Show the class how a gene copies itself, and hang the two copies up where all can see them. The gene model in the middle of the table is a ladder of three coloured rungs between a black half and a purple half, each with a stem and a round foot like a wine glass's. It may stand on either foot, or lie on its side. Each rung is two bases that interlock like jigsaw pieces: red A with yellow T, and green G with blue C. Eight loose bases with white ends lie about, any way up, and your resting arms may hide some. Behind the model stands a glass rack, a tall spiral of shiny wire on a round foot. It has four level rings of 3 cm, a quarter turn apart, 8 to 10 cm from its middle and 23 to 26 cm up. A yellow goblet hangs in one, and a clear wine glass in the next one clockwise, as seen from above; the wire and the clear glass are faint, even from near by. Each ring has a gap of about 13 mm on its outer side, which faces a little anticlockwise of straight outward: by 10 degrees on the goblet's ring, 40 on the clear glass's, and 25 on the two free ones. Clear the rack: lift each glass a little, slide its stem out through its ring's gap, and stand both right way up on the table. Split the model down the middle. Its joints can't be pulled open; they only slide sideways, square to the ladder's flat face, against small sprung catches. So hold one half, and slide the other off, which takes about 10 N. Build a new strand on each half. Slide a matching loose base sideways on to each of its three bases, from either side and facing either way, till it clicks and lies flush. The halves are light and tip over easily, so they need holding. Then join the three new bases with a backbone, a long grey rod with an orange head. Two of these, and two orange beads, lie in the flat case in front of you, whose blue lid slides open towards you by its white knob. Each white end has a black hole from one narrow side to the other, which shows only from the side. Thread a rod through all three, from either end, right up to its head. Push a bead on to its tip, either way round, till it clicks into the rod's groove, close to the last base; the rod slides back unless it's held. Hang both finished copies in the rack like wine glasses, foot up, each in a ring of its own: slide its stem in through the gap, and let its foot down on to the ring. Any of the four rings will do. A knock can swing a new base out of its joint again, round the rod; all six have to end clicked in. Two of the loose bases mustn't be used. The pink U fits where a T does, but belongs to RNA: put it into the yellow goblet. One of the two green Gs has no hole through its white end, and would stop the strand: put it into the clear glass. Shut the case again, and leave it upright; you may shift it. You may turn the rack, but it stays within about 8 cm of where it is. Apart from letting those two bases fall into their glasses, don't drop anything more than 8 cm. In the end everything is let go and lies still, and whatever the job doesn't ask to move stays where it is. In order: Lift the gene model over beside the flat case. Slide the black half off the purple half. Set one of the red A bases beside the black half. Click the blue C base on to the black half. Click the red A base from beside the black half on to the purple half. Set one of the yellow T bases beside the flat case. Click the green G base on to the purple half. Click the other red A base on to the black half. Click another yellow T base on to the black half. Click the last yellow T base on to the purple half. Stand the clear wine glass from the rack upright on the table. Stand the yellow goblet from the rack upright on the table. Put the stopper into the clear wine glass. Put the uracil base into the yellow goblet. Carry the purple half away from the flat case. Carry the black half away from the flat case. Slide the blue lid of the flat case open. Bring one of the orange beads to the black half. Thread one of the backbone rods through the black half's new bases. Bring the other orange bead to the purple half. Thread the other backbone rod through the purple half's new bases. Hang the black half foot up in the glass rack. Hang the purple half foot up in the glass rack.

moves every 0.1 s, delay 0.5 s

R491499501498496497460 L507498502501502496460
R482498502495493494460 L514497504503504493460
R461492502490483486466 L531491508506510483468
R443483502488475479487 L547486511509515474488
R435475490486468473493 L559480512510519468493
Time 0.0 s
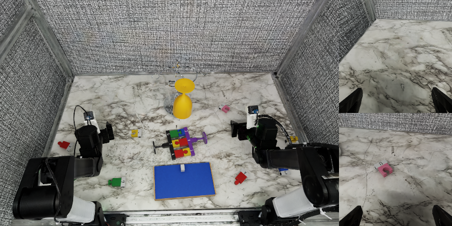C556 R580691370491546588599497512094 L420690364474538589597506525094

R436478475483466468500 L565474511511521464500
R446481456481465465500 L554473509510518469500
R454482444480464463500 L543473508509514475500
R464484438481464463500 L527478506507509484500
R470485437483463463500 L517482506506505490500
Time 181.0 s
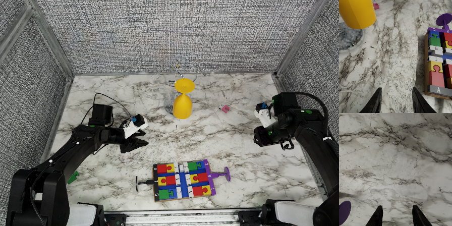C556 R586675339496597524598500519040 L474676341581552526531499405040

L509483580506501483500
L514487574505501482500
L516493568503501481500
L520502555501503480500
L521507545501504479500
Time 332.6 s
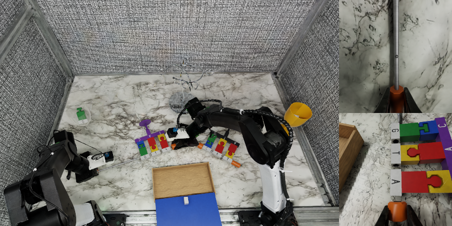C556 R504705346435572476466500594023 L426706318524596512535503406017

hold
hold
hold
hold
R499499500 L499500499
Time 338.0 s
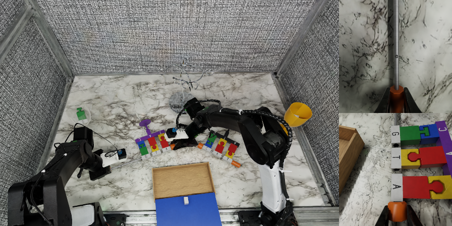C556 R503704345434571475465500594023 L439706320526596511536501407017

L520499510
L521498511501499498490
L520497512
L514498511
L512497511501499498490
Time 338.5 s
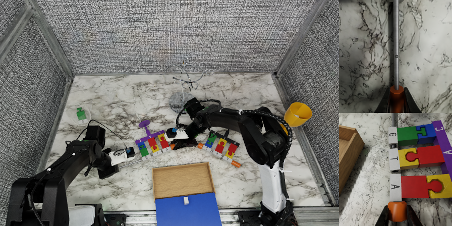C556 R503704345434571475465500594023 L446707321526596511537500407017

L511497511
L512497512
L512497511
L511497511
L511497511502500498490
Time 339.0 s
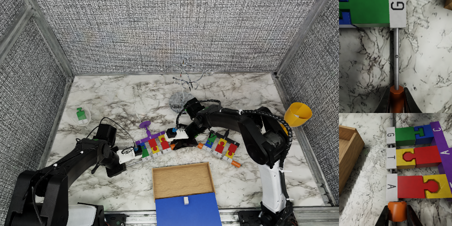C556 R503704345434571475465500594023 L453707323528596510538499407017

L511497512
L508497511
L507497511
L505497510
L504497510
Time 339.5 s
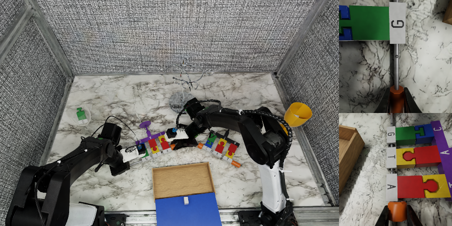C556 R503704345434571475465500594023 L457707324528595510539498408017

L504497510
L504497510
L504497509
L503497507
L503497505
L502497504
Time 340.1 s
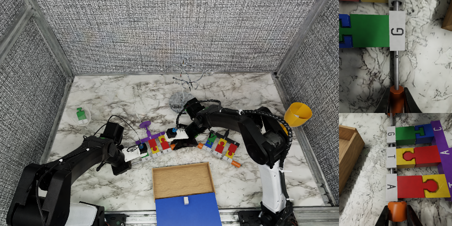C556 R503704345434571475465500594023 L458707325528595510539498408017

L502497503
L502498502
L501499501
hold
hold
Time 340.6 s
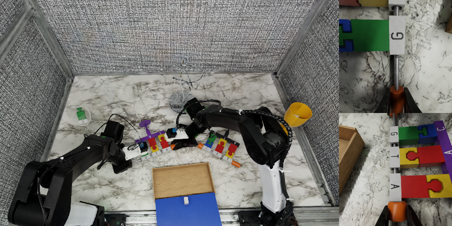C556 R503704345434571475465500594023 L458707326528595511538499408017

R499500501
R498500501
R495500500
R493500499
R492500499
R490500499
R488500498
R486500497
R485499497
R486499498
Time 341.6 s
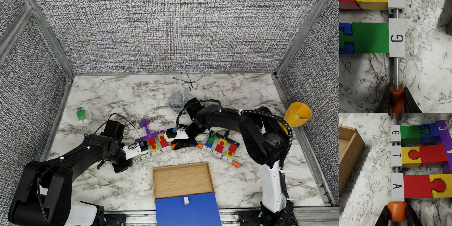C556 R503704345434571475465500594023 L459706327529595512538500408017

R485499497
R486499499
R486499499
R485499498
R484500498
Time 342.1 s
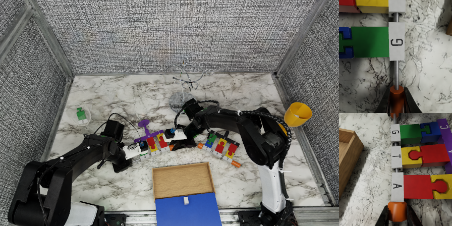C556 R502705344435572475465501594023 L459706327529595512538500408017

R485500498
R484500498
R485501498
R483500497
R483500497
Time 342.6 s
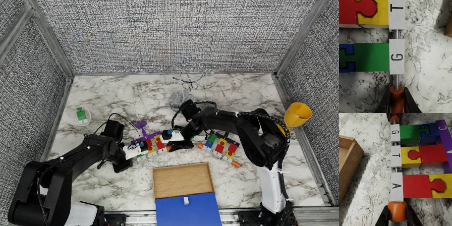C556 R499704343435572475465501594023 L459706327530595511538499408017

R483500497
R486499498
R490499499
R493499501
R496499502
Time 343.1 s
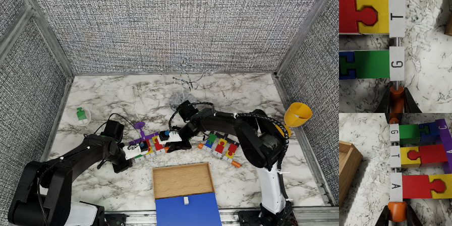C556 R497704342435572476466501594023 L459706327529595511538499408017

R495499501
R495499501
R495499501
R495499501
R495499501
R496500501
R496500500
R497500499
R498500499 L500500498
L501500498
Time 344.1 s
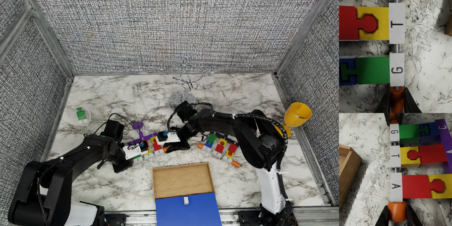C556 R495704342435572476466500594023 L459706327529595512538500408017

L501500498
L501500498
L500500498
L501500498
L500500498
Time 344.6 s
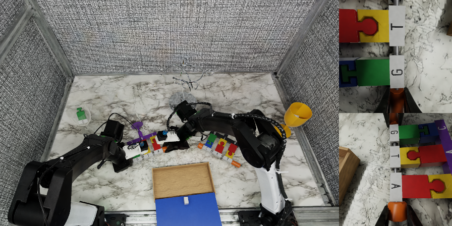C556 R495704342435572476466500594023 L459706327529595512538500408017

L500500498
hold
L500500498
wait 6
R498500499
R495500498
R494500498
R493500498
R496499500
R497499502 L501500502
R499498503 L501500503
R502498504 L501500503
R502498504 L501500502
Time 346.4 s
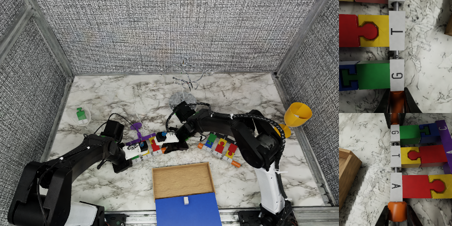C556 R494705341435572475464500593023 L459706327529595511539499408017

R501498503 L501500502
R501498504 L501500502
R501498503 L501500502
R501499503 L501500502
R501498503 L500500502
R501499503
R501499503
R501499503
R501499502
hold
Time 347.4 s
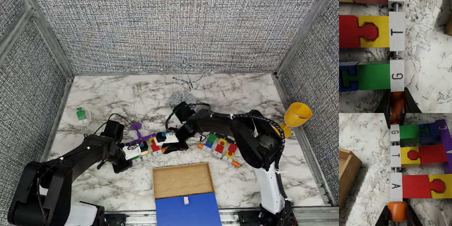C556 R494705341435572475464500593023 L459707326529595511538499408017

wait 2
R500499501501501500517 L500500500500500500520
R500499501501501500517 L500500500500500500520
R500499501501501500515 L500500500499500500516
L496501496498500502500
R502500498 L496502496498499502500
R502501498 L496502496498499502500
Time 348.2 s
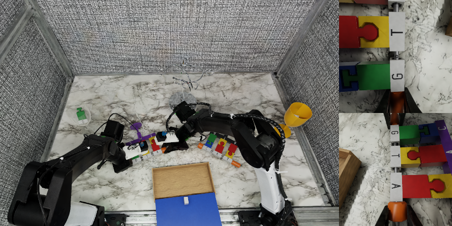C556 R494705342434571475465500594023 L459706327529595512538500408018

R503499499 L496500496498500502500
R503496500 L496498496498500502500
R506491502 L495492496
R509485503 L494485497
R512480503 L493479498
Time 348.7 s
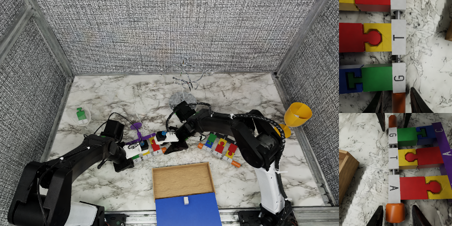C556 R493705342434571476465499594038 L460706328531594514538501408035

R514476504 L492476497
R514475505 L491477495
R513474505 L491478493497499502500
R515476502498503497500 L495481497494491502500
R517478499495507494500 L499483501492484503500
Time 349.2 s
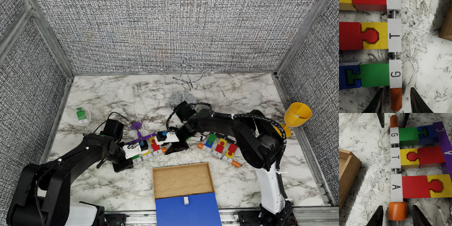C556 R495703342434571476466500594038 L459702327531594513537500407035

R523484494489518488500 L506488509489470504500
R529491491484528482500 L511494514485459505500
R535499487480536479500 L515499518484450506500
R538504486478541477500 L515501520485445507500
R540506489478545477500 L516501520487441508500
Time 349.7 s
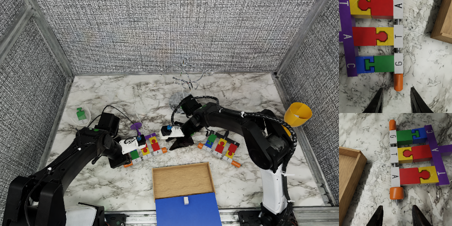C556 R500696344435572477469502595038 L458693329531594514542500409035

R540505492480547477500 L517502521489439508500
R540504499481549478500 L519503520492438508500
R541504505483550479500 L520505519494438508500
R543504511484551479500 L522506517496439508500
R545504511485551480500 L522507517498439508500
